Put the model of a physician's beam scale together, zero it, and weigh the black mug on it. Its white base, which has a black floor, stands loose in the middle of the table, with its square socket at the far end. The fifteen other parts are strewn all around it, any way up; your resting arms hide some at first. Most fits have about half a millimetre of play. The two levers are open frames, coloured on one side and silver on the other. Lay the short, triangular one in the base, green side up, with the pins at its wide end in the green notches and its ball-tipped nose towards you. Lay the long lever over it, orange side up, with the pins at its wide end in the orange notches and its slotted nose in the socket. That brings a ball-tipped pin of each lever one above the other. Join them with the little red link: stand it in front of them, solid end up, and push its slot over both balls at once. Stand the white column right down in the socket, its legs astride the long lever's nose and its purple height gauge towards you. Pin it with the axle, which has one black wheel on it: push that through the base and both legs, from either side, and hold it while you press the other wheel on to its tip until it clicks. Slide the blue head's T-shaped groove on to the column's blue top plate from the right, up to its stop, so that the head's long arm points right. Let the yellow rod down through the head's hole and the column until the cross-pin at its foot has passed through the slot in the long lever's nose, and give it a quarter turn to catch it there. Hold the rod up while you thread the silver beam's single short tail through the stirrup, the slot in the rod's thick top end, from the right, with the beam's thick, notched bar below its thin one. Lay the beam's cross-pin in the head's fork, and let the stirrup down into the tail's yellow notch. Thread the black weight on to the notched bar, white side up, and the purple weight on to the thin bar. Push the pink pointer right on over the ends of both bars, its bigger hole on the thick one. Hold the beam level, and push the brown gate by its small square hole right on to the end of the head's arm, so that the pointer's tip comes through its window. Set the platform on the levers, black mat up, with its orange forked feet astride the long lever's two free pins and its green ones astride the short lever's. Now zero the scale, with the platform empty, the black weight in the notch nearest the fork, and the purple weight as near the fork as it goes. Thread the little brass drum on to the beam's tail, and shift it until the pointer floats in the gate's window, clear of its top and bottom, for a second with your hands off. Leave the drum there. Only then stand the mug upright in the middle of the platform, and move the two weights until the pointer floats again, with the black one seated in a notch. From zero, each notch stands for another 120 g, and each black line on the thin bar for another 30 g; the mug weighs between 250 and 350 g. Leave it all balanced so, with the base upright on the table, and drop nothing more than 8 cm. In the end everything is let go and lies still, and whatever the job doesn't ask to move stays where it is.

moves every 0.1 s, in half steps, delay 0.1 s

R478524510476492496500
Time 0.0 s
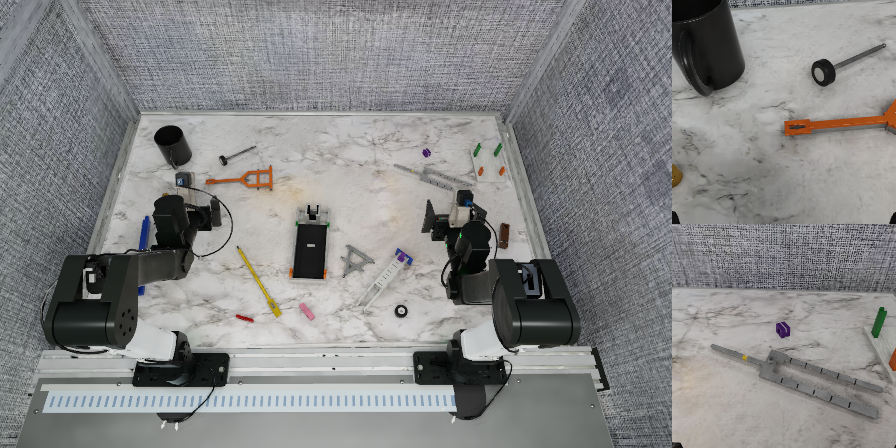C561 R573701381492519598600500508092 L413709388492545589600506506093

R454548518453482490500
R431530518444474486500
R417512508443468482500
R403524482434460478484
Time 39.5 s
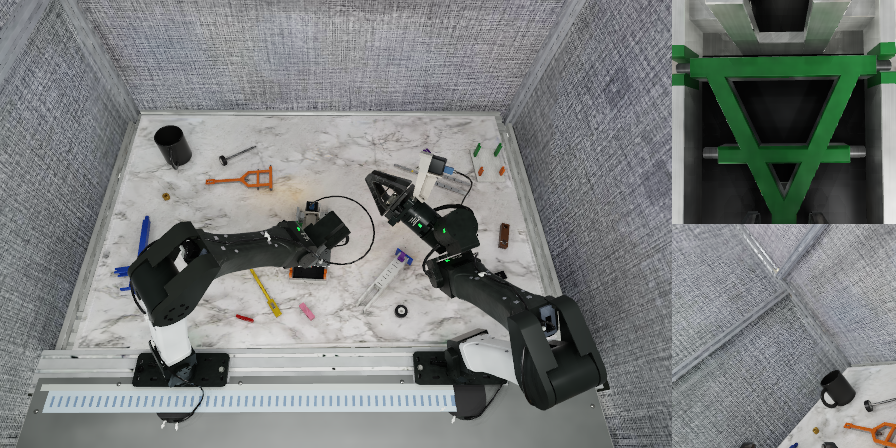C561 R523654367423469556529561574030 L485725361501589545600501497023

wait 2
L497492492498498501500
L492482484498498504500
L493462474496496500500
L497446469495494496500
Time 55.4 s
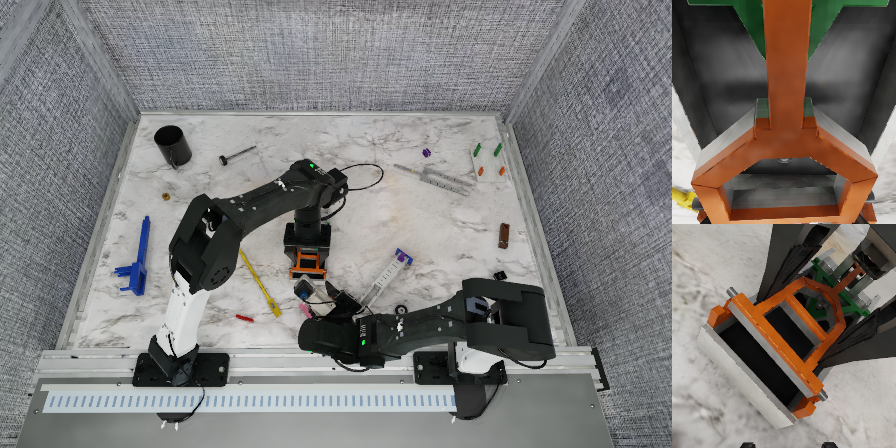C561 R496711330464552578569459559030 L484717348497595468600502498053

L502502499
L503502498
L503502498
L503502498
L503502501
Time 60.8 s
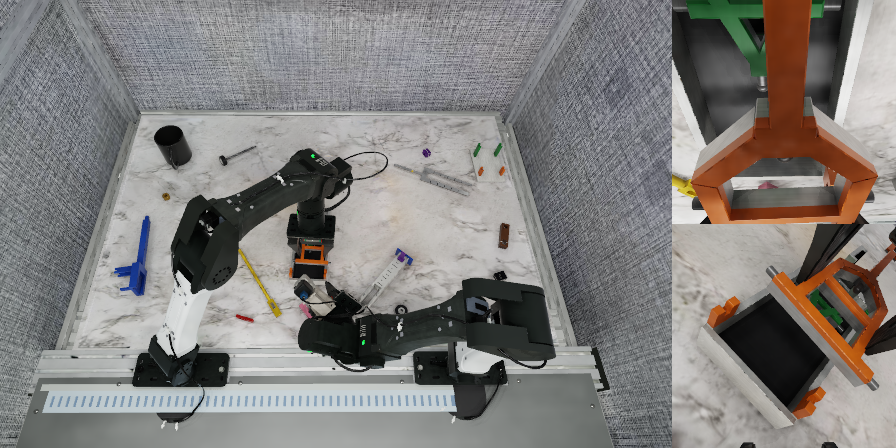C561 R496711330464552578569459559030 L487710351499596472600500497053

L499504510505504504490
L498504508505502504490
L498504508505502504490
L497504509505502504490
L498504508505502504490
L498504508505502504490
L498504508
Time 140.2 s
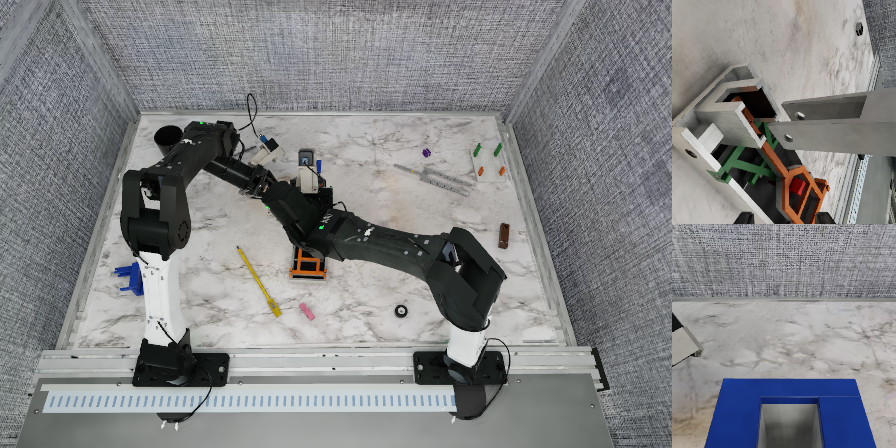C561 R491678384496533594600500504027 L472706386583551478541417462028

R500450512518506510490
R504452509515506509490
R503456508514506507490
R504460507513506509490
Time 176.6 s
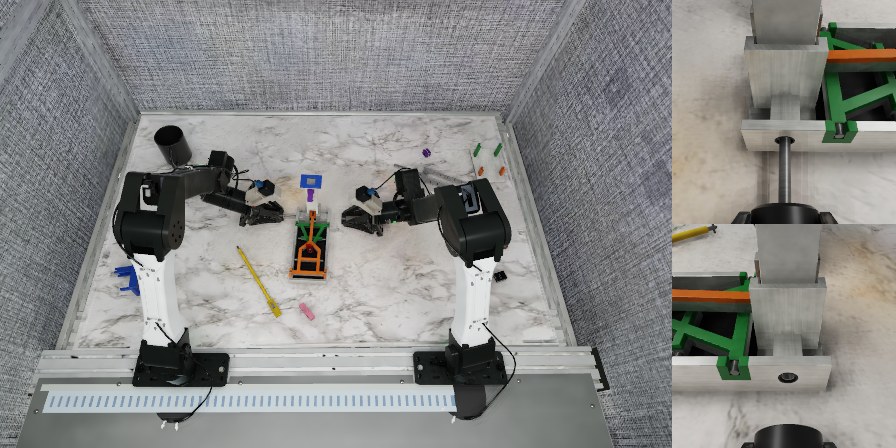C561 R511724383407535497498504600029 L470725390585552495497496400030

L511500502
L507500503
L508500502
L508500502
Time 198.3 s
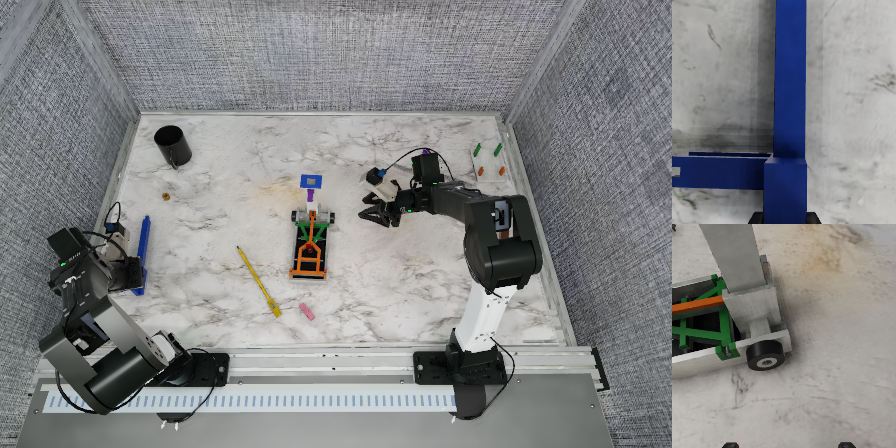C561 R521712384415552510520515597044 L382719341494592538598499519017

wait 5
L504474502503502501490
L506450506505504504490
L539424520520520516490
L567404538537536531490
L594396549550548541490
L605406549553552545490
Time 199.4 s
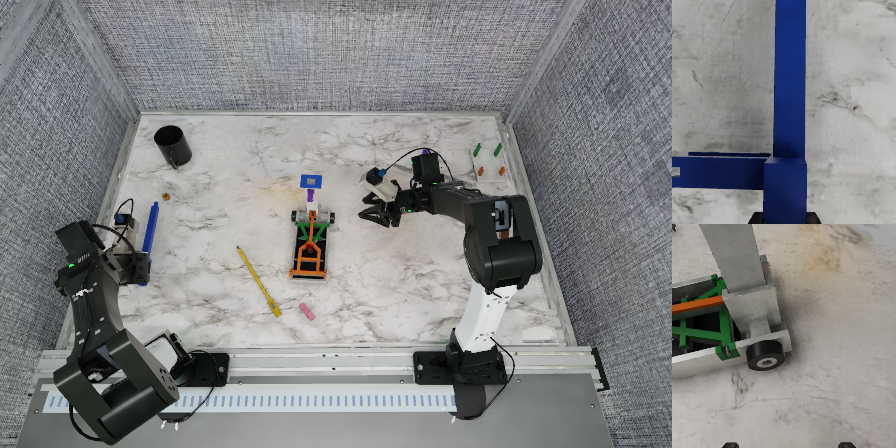C561 R521712384415552510520515597044 L390709345491587549600507505017

L607410552555552545490
L603402560560552545490
R506476517505506497500 L605392563566550543490
R511452536507512493500 L607382566570552543490
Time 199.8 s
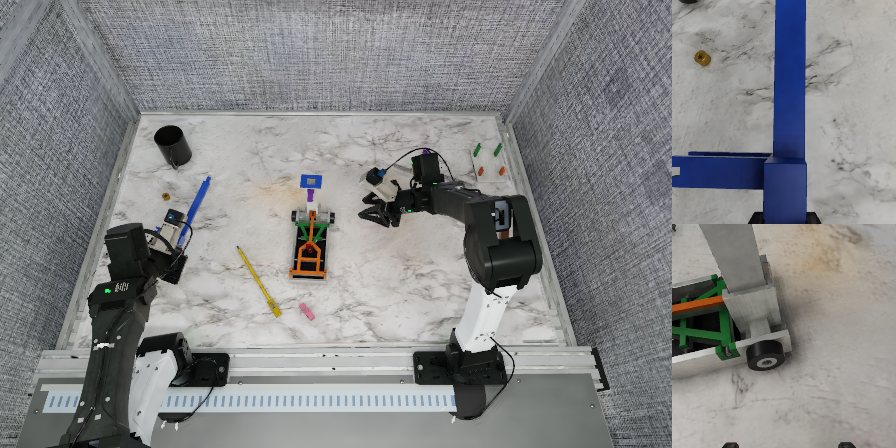C561 R521712384415552510520515597044 L413696352498569573591531473017

R517408556513518491500 L612378566573554543490
R523376566520526490500 L612372563578554543490
R530350561524530489500 L616366561579554542490
R536340555524532489500 L622362559581556541490
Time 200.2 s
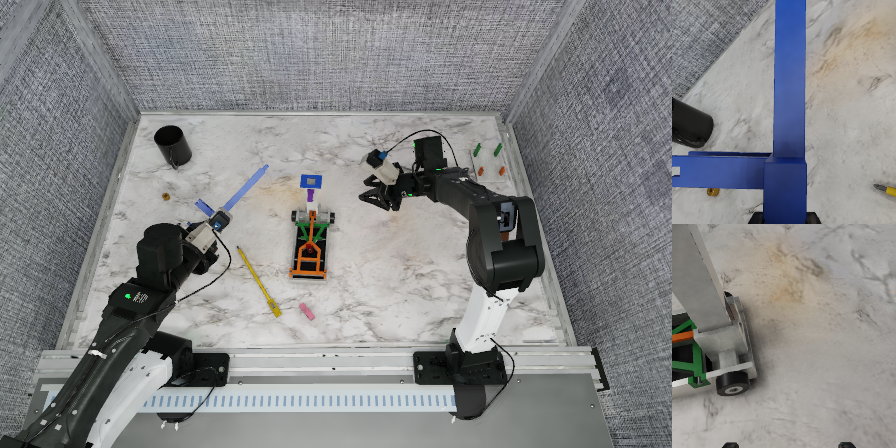C561 R522699392417552519526507596044 L436683359517547587569557455017

R540342541521534489500 L625362557584558538490
R545350528518534491500 L627358553588560536490
R541362497508532490500 L631364549588562533490
R536364474503528491500 L637368543592566531490
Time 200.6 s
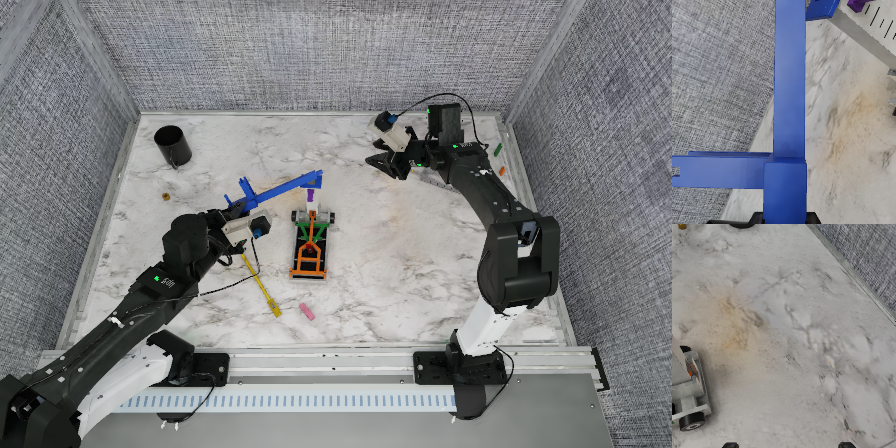C561 R525674399421550536538493592044 L457676367538531587538581455017

R499396432487512487495 L637382543591568530490
R463428398474496486495 L637402543588568529490
R439478373460482483494 L619418537577560524490
R432514358452476481500 L604424533567552519490
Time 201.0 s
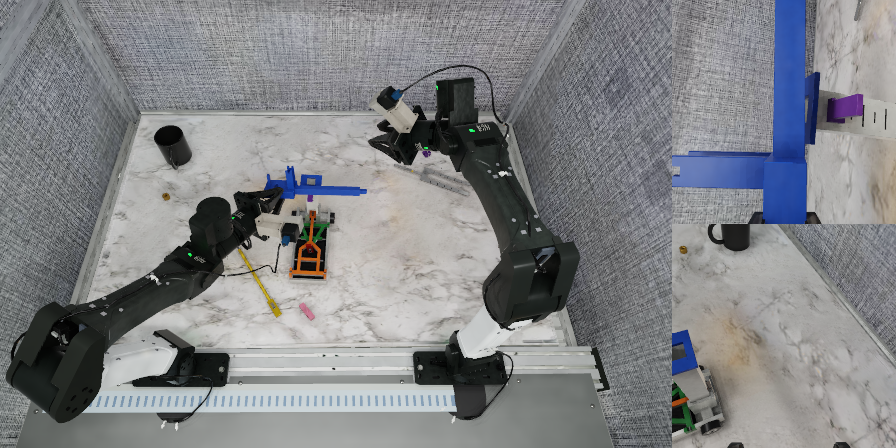C561 R522655392423553537539493592039 L478675373561520577507595469017

R454526377456480480500 L569418518554534506490
R471520400466484481500 L540416507544522498490
R494510439481492486500 L519424500533512493490
R505510468490498488500 L511434502526508493490
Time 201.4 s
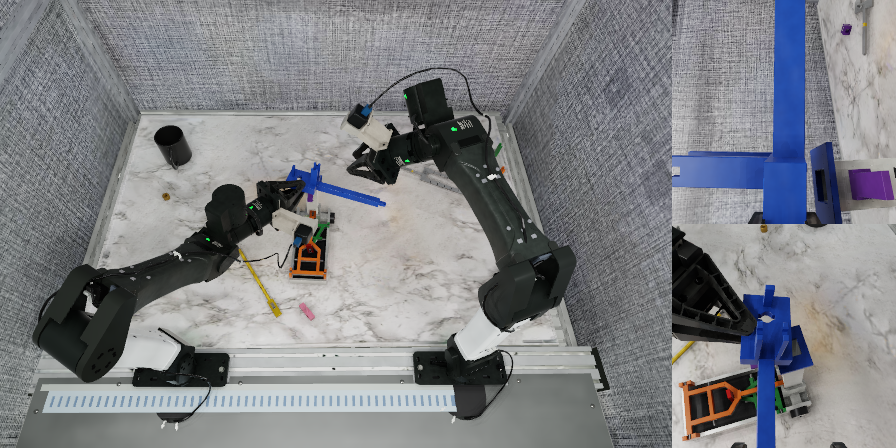C561 R511656375423562515526510596037 L488673375572514568495599484017

R512510485495502492500 L509440506521504491490
R510506493500502493500 L509442506519502493490
R508504497503502493500 L506448506516502492490
R508502497503502493500 L502466503510500493490
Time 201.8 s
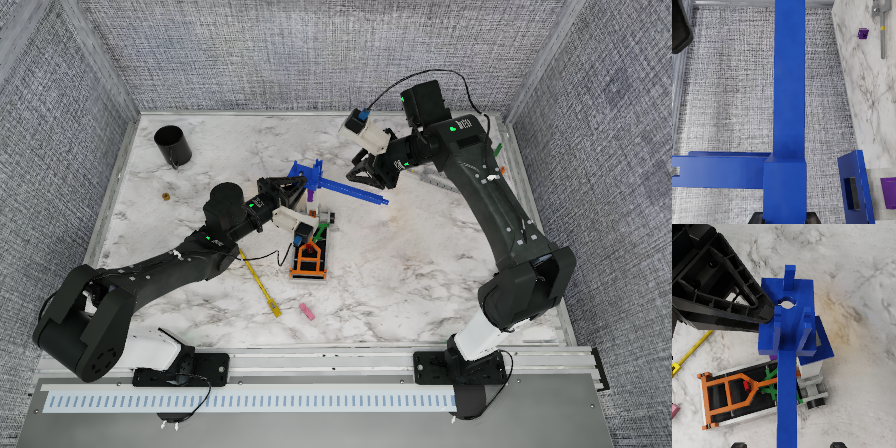C561 R511657373424564511526513596037 L489668375574509567496600491017

R508502497501502494500 L500484500
R505500497 L500496500
R503498498
R501494497
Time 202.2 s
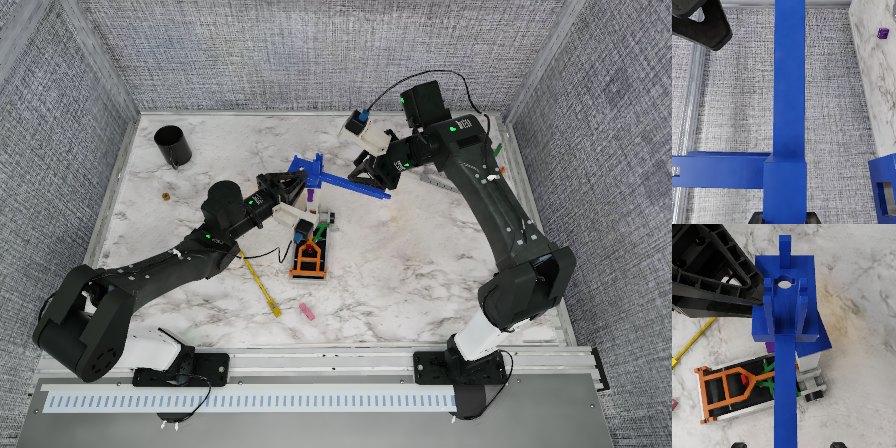C561 R512658373426566512527513595037 L489665375574505567498600495017

R499494498
R499494498
R499494498
R499494498
R499494498
R499494498
R500496500
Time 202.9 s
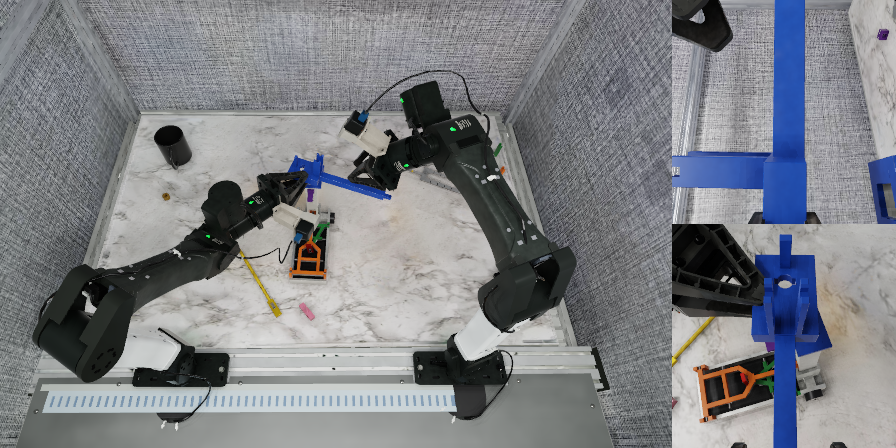C561 R512658373426566512527513595037 L489665375574505567498600495017

hold
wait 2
R479514509
R462528515
R463530517
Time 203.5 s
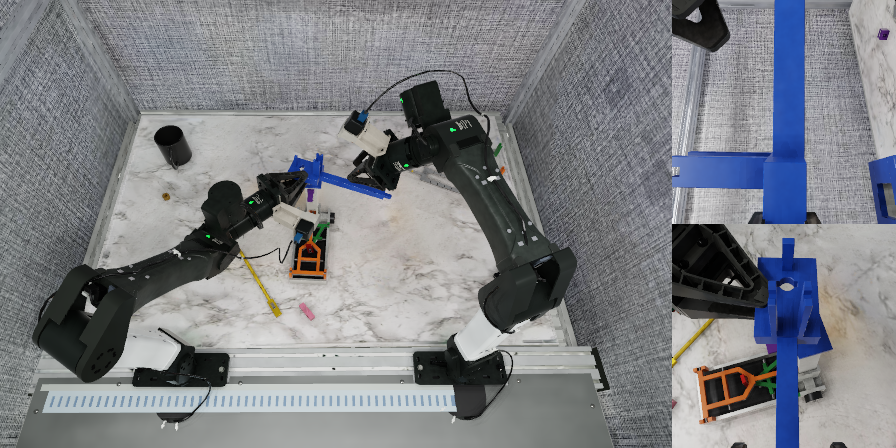C561 R511657372426566512526511596037 L489665375574505567499600494017

R467544519494506499500
R472554523492508498500
R477554520491506497500
R479554519491506497500
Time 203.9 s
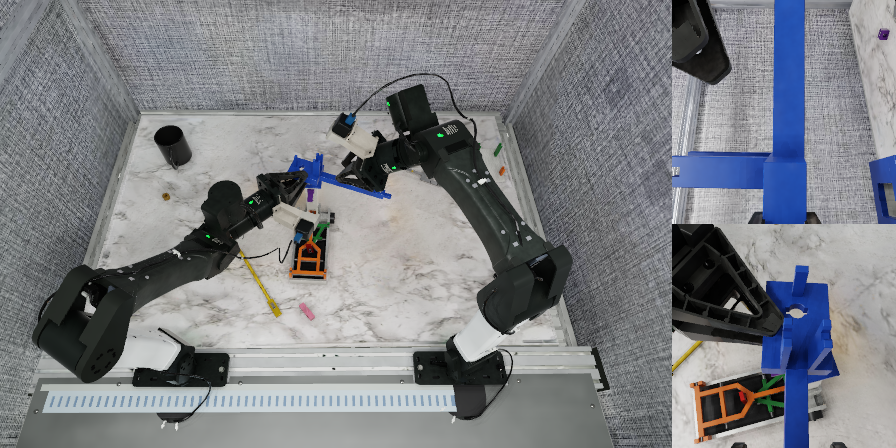C561 R505659373425565513525509597037 L489665375574505567499600494017

R483554518490506495500
R488550515488504496500
R491546513488504496500
R496540512491504497500
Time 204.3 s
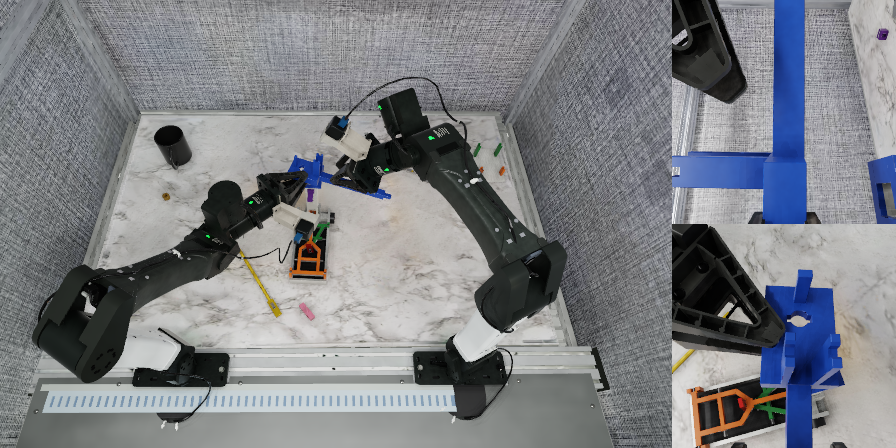C561 R503661373425565513525509596037 L489665375574505567498600494017

R498538511491504497500
R498538511491504497500
R497538509491504497500
R493538512491504497500
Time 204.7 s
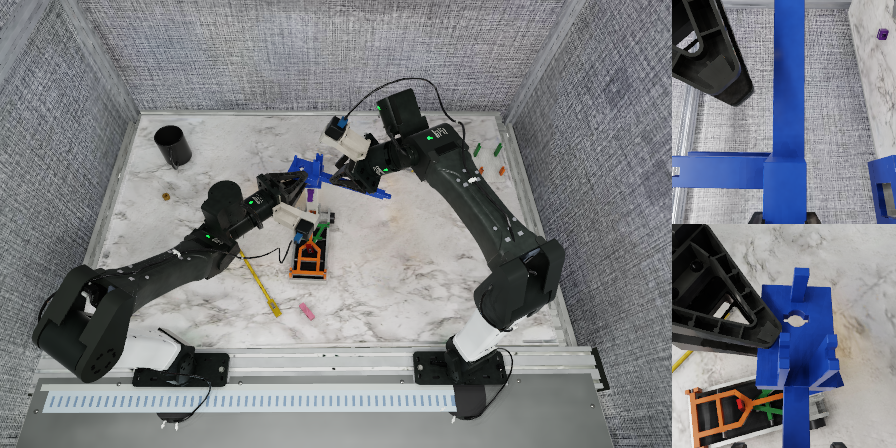C561 R503662374425565513525510596037 L489665375574505567498600494017

R488530510494504499500
R485518510
R485512507
R485510507
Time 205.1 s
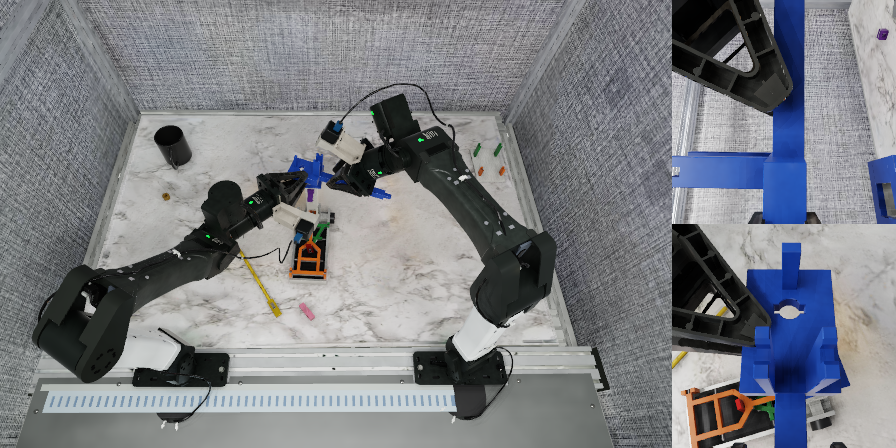C561 R501667375426566512527513595037 L489665375574505567498600494017

R487514506
R489514505
R493510504
R497506502
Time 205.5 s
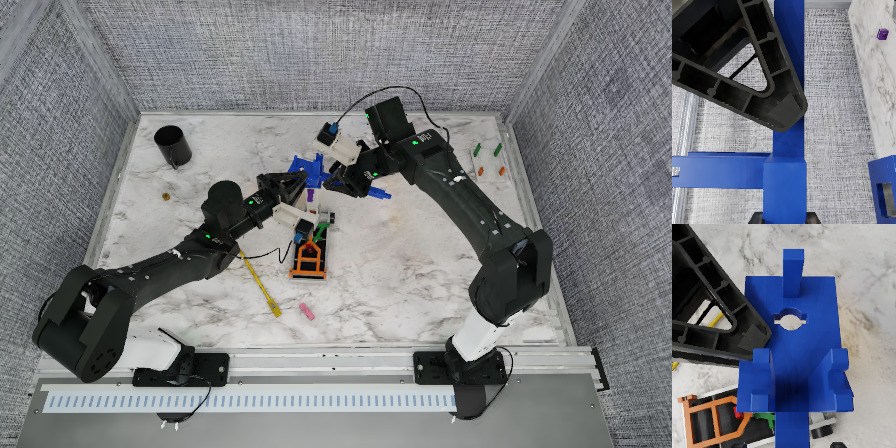C561 R499669375426566512527513595037 L489665375574505567498600494017

R499504503
R498504501
hold
R500502500499500498463
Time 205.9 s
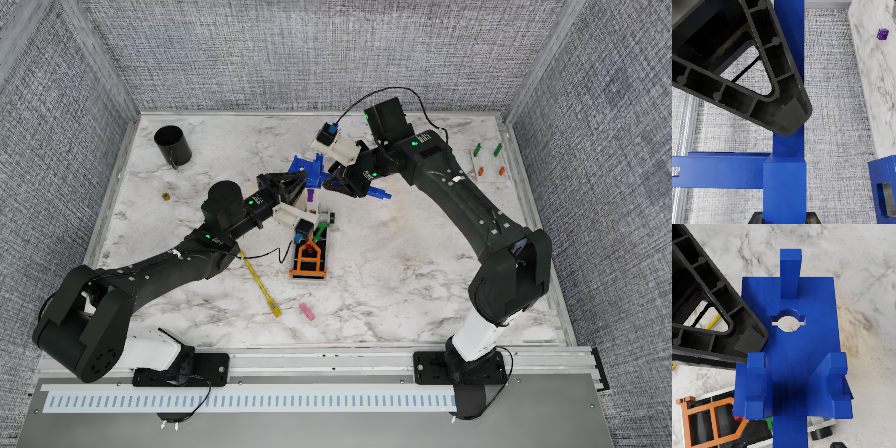C561 R499669376426566512527513595037 L489665375574505567498600494017

R500502500499500498463
R500502500499500498486
R500502500499498498488
R500502500499498498488
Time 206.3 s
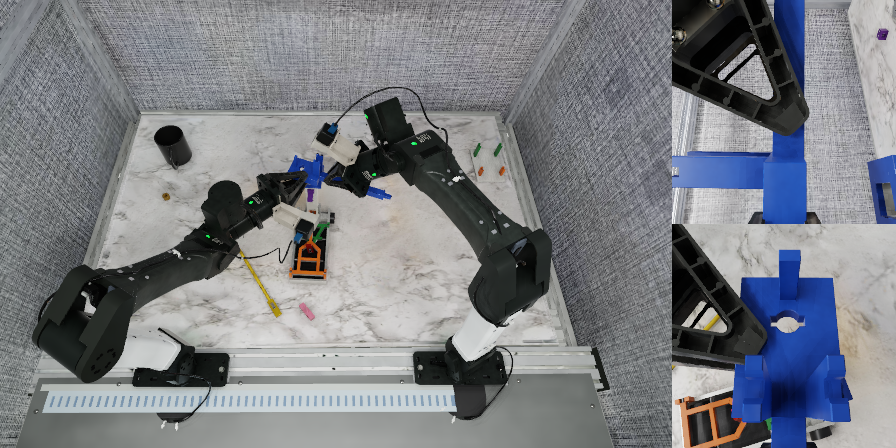C561 R499669376426566513527513595014 L489665375574505567498600494017

R500502500499498498488
hold
hold
hold
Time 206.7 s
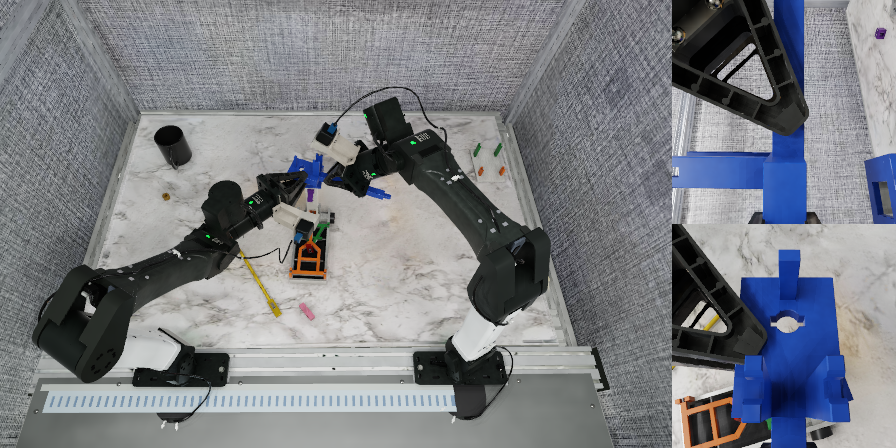C561 R499669376426566512527513595014 L489665376574506567498600493017

hold
hold
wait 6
L500498500503502501523
L500498500503502501523
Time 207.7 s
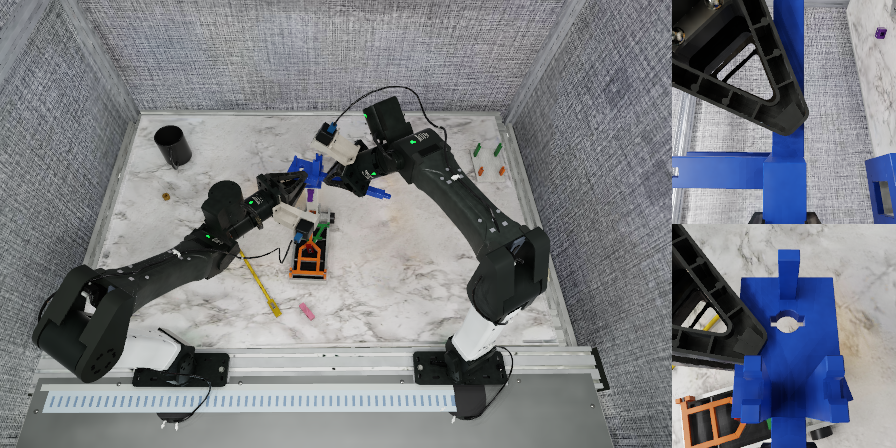C561 R499669376426567512527513595014 L489665376574506567498600493019

L500498500503502501519
R498494504 L499510498
R498494504 L499510498
R498494504 L499510498
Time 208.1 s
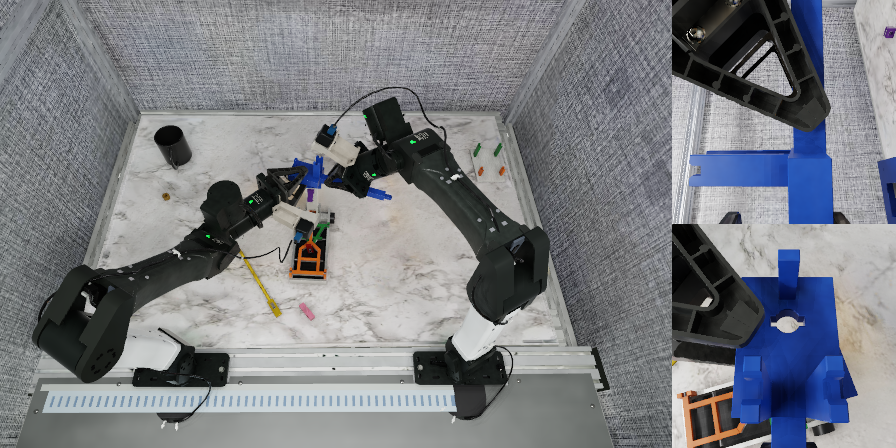C561 R499670375427568511527514595014 L489664375574503567499600496039

R498494504 L501510497
R498494504 L501510497
R498494504 L500510500
R498494504 L498510501
R498494504 L497508502
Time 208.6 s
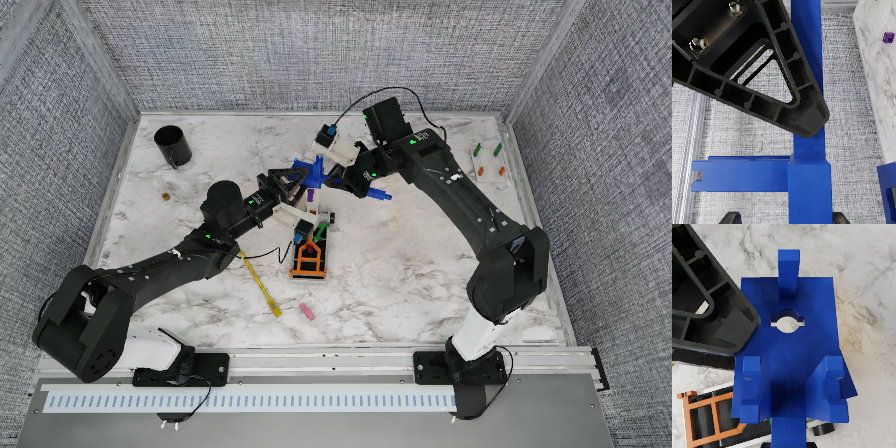C561 R499670375427568511527514595014 L490664375575503566499600496039

R499494503 L497508502
R498496501 L497508502
L497508502
L497508502
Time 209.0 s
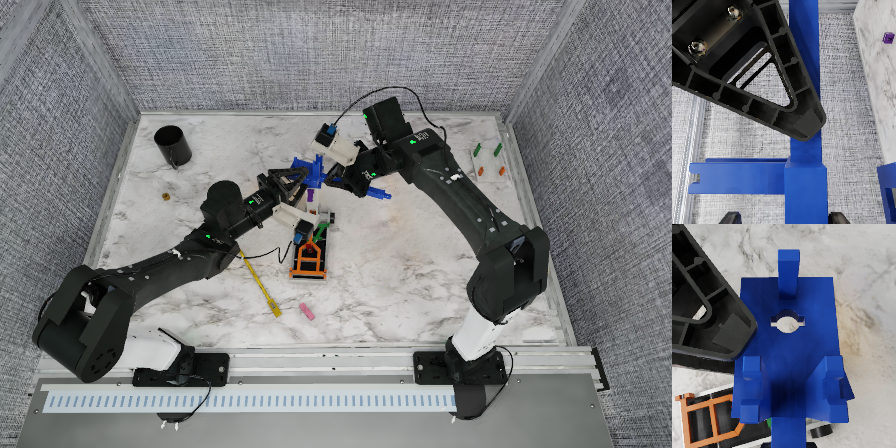C561 R499670376427567511526513596014 L490664375575503566499600496039

L497508502
L497508502
L498506501
L498504501
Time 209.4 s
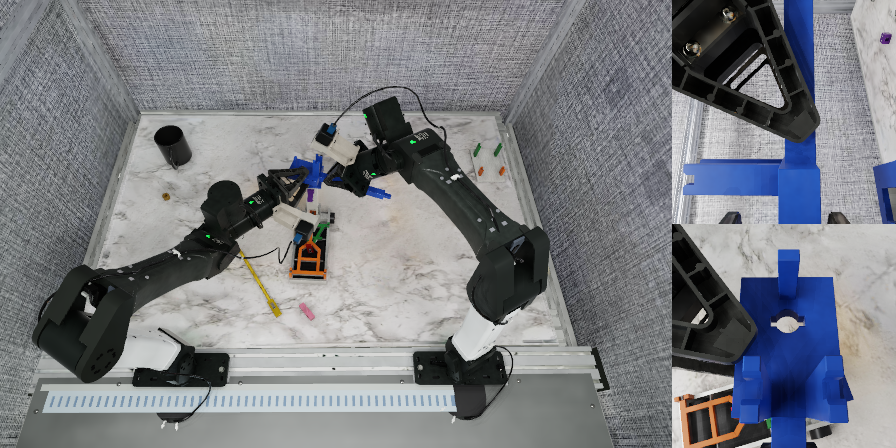C561 R499670376427567511527513596014 L490664375575504566498600496039

L498504501
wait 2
L478510476494502502500
L457518452491504504500
R515472493509494503490 L433518434484506501500
R529444486522488508490 L429512427481508496500
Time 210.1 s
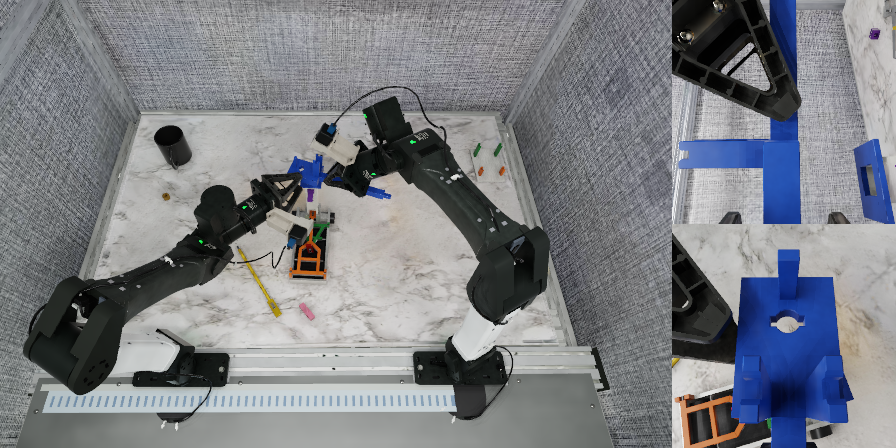C561 R499670376427567511527513595014 L485666371574507567497600493039

R565436487532482505490 L444532458457508492500
R597438488537476502490 L463558483432508491500
R611500495525470494490 L479578504410508486500
R606564498509464485490 L485574507400506481500
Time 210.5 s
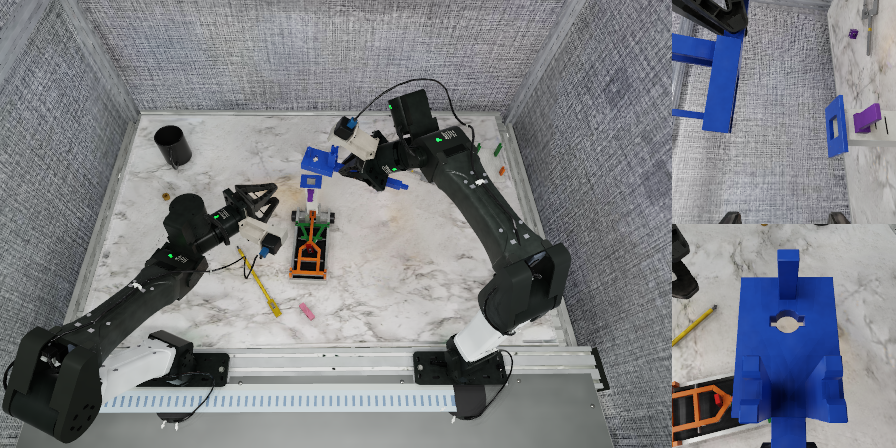C561 R509661377424563518522499597014 L473668367574515566501597476039

R602610499493464485490 L494560502399506477500
R602630503482466488490 L500552496399510472500
R554620510478472492490 L512550492398516471500
R501598513477474498490 L522550493398522468500
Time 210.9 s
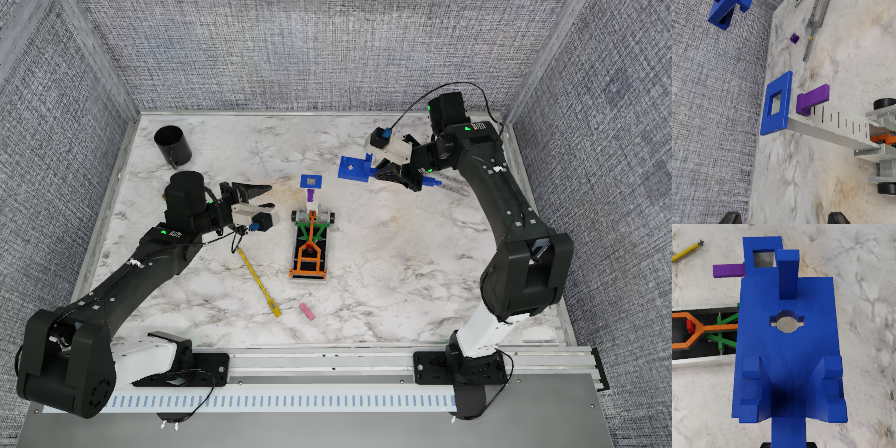C561 R528674381428569511513497599014 L469677374576536554510576436039

R454554499485478503490 L536544496401526464500
R434518490492482505490 L541536497401530461500
R453494485497488507490 L544526517409524459484
R476490492497494507490 L544518536414518455484
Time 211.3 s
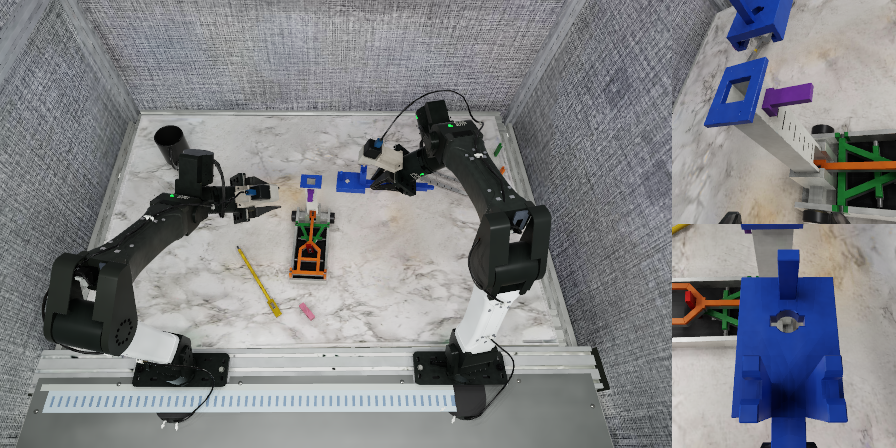C561 R523685383430571500503504600014 L473687380585544529512537408035

R492492495494498506490 L543508541432510461468
R498494497494500506490 L542500542447506465477
R498494497494500506490 L530488524469504475493
R498494497492500505490 L523482509484506482500
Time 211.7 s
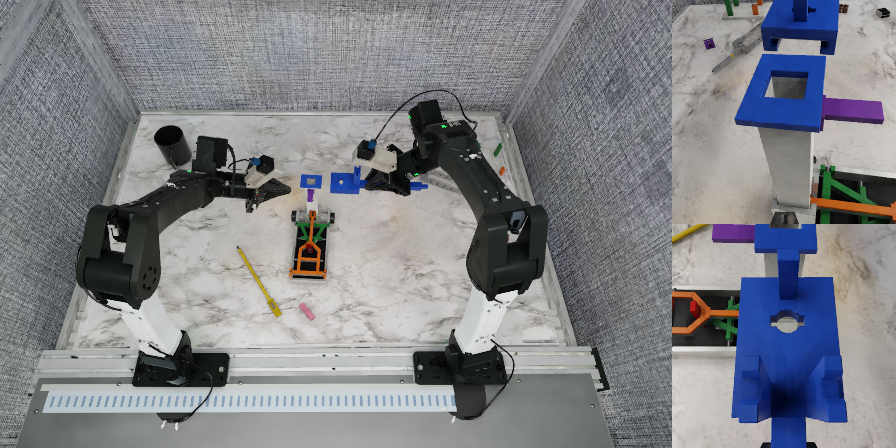C561 R521684382429571499501503600014 L478693389592537514514503401000

R500496496493500504490 L517482496493508485500
R501500497493500504490 L514486496495508489500
R500508493493500500490 L514488496496508491500
R501510494493500500490 L514492496497508492500
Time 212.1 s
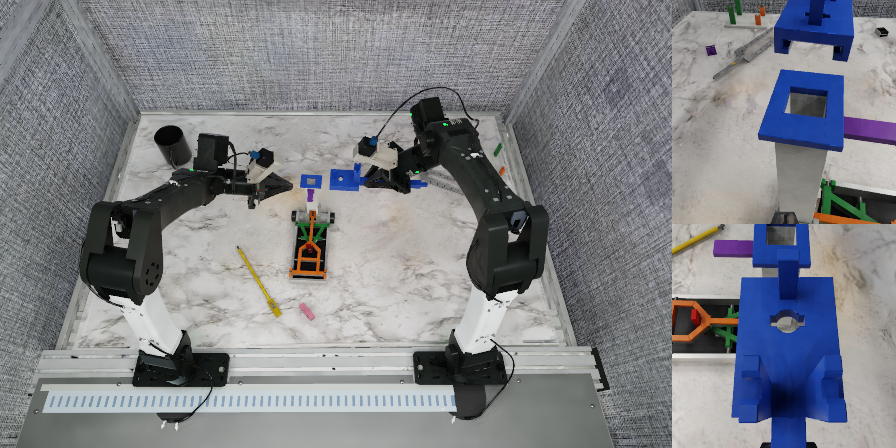C561 R521682383428569499501503600014 L478692390593534513515498401000

R500508496 L509494496498506494500
R501504497 L506498498
L503500498
hold
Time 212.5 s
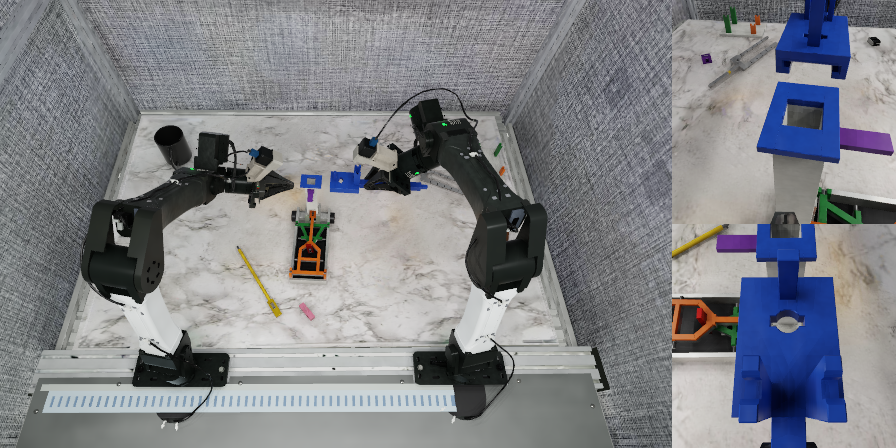C561 R521684382428569497501506600014 L479691390594531511513497401000

hold
hold
hold
R494500502502500499509
R488500503
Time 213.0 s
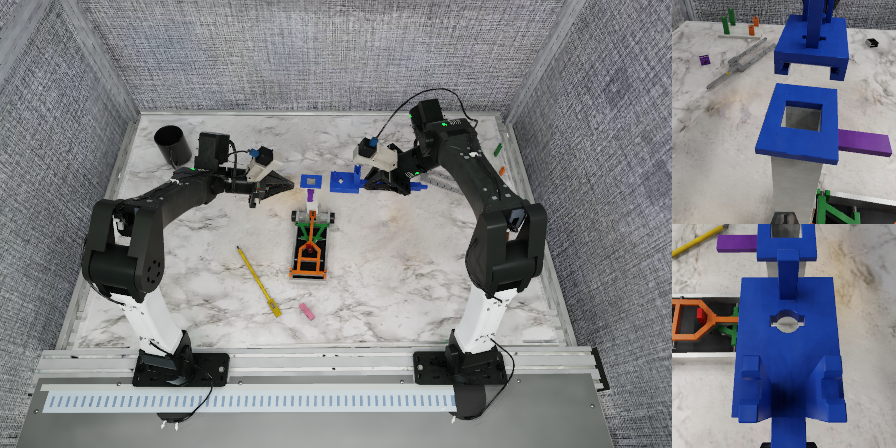C561 R521684382428569497501506600014 L479691390594531511512496401000

R487500501
R486502504500500500500
R482502502
R483502504
